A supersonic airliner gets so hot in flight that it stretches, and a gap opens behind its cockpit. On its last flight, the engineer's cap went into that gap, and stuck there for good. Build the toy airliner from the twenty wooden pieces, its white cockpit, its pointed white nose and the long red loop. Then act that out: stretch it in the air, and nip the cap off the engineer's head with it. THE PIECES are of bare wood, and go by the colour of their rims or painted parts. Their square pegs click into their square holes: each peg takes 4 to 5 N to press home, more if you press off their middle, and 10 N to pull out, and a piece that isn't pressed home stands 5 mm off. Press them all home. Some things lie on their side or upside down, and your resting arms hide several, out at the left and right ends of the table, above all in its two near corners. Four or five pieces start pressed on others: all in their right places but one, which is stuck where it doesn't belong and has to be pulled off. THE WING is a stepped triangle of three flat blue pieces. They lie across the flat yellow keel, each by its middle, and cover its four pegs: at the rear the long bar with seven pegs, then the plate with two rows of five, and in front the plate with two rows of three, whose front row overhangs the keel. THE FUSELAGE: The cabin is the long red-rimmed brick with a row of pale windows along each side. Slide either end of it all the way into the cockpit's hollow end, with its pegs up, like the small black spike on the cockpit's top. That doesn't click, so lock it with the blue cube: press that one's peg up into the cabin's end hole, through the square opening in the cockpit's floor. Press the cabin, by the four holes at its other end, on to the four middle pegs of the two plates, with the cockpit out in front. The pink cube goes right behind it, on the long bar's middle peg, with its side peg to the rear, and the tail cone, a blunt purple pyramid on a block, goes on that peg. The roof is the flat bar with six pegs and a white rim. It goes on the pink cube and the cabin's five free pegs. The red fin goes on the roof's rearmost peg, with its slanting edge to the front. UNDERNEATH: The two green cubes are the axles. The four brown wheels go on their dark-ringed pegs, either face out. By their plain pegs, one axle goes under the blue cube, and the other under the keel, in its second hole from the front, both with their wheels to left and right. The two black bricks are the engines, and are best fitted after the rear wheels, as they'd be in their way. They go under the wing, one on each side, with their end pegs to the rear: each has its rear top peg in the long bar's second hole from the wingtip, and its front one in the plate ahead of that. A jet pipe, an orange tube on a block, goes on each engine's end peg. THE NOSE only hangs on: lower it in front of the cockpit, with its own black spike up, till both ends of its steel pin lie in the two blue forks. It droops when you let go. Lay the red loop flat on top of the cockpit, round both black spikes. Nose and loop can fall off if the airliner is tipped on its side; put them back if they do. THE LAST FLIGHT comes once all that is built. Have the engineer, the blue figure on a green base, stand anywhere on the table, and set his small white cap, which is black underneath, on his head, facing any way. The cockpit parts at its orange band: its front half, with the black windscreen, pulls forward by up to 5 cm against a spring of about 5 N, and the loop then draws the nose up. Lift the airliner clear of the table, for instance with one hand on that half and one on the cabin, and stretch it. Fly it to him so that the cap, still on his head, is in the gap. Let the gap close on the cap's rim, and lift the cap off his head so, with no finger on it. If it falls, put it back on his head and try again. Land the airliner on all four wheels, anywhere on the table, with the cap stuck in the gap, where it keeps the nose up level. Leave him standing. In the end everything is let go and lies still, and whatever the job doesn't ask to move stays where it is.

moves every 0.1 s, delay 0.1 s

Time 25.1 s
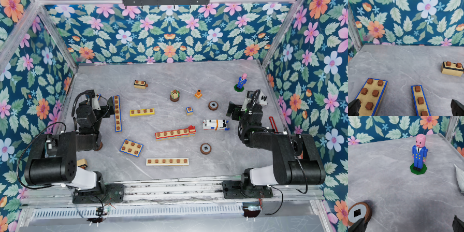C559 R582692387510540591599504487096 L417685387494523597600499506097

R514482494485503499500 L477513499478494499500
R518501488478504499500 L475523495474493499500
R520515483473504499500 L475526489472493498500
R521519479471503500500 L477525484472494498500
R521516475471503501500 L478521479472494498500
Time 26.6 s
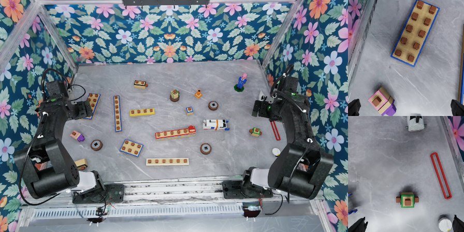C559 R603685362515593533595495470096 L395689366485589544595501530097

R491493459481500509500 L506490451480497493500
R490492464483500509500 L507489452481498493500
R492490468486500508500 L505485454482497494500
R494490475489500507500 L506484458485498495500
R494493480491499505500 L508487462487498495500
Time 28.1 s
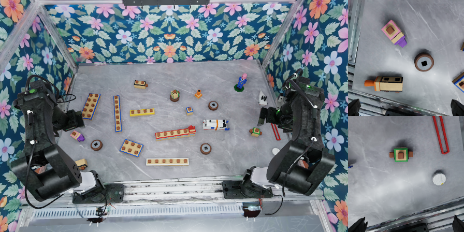C559 R601681346504600507595498468096 L398681341496600509593500537097

R498496497 L502495490
R498496497 L502495492
R498496497 L502494492
R498497498 L502495492
R498498498 L502495492
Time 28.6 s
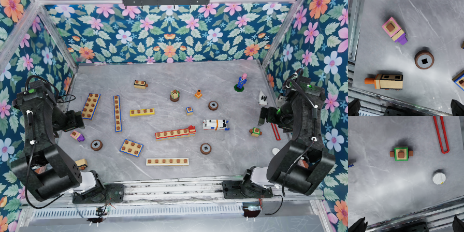C559 R601680345503600506595499468096 L398680340497600508593500537097

R499499499 L502495492
L502494492
L502495493
L501495494
L501496495
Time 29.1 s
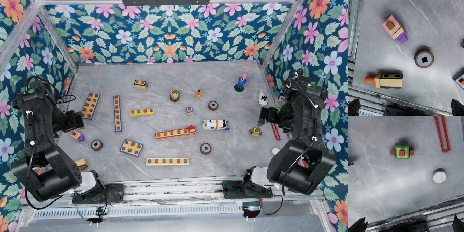C559 R601680345503600506595499468096 L399680340497600508593500537097

L500496495
L500496495
L500496495
L500496496
L501496496
L501496496
L501497496
L500497497
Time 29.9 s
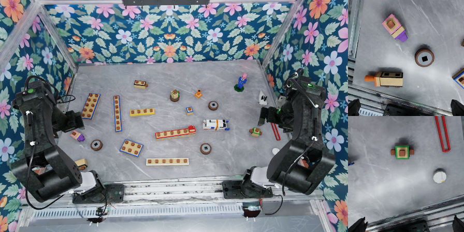C559 R601679345503600506595499468096 L399680339497600507593500537097

L500498497
L500498498
L500498497
L500498498
L500498497
L500498498
L500498498
L500498498
L500498498
L500498498
L500498498
L500499498
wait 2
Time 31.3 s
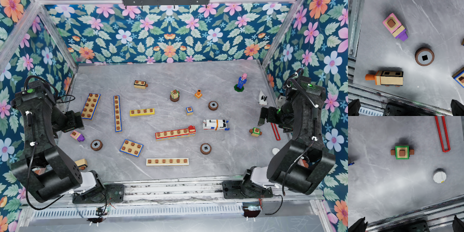C559 R601679345503600506595499468096 L399679339497600507593500537097

hold
hold
hold
R499500500
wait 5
L506499502502498500471
L511498504504496501471
L523504506504490499485
L533512506502486497500
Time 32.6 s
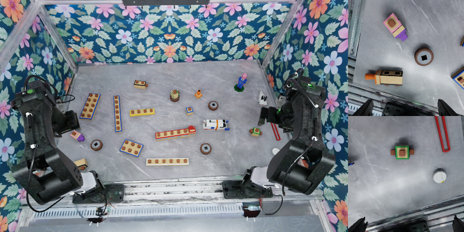C559 R601679345503600506595499468096 L400678339496600509592500539068

L540521504499480495500
L541524503499477494500
L533520502499477496500
L532520501500475497500
L534521501500473497500
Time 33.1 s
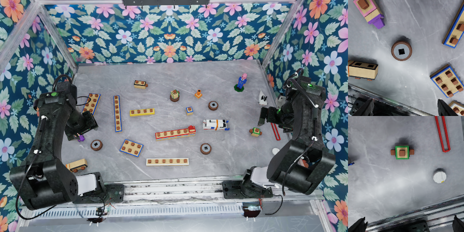C559 R601679345503600506595499468096 L415683340499600508585496553068

L528519499499477498500
L528521500497477499500
L529525502496476499500
L529528501494478499500
L532529500494476499500
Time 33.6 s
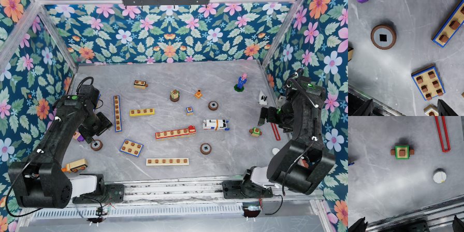C559 R601679345503600506595499468096 L428689340500600507571495570068

L535527501495474500500
L532523500497477500500
L530523498497477501500
L527523495497478501500
L525523494497480502500
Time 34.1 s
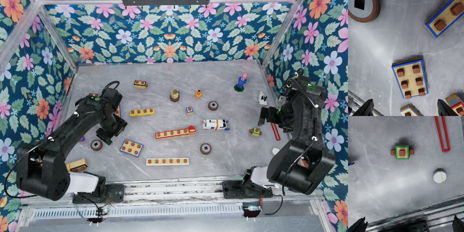C559 R601679345503600506595499468096 L442696342501600504554496584068

L518520494497484502500
L513520495497485502500
L509519494497488502500
L509520492497490502500
L507519492496492503500
